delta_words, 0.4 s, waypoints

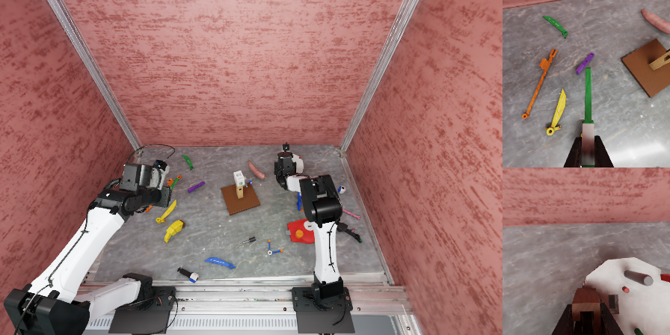R 169 821 709, 10 50 86, 99 -8 -7, 19. L -302 661 424, 14 78 61, 98 -1 -21, 9. Camera 889, 0 77 64, 100 0 0

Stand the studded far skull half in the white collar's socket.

R left 3 up 6 near 3 tipaway 1 ccw 1 close 19 L right 0 close 9
